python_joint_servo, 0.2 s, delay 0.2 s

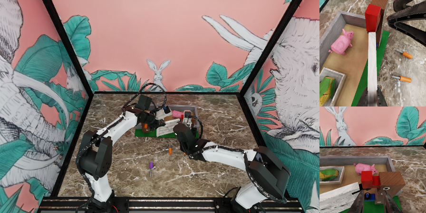R joints 50 92 53 8 51 23, 369 -77 178, 94 -10 -33, -10 -99 3, 30. L joints -27 104 80 -32 33 40, 375 39 150, 20 -69 -70, -96 -28 0, 12. Camera -106 61 884, 64 0 -77, 1 -100 1
right.servo_j([0.875, 1.609, 0.925, 0.144, 0.897, 0.399])
right.gripper.move(0.030)
left.servo_j([-0.479, 1.815, 1.390, -0.564, 0.578, 0.702])
left.gripper.move(0.012)

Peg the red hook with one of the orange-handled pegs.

right.servo_j([1.023, 1.616, 0.843, -0.029, 1.007, 0.716])
left.gripper.move(0.000)
